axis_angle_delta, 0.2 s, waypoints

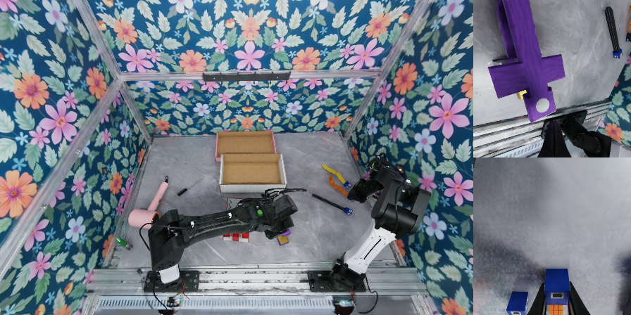R 344 -475 18, 17 14 -98, -67 74 -1, 21. L 159 -116 136, 15 -51 -85, 24 -81 53, 0. Camera -107 50 910, 61 1 -79, 0 -100 -2

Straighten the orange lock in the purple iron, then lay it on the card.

right position: -0.8 1.3 0.6; rotation: -0.02 -0.01 1.00 5.2; gripper: 0.0
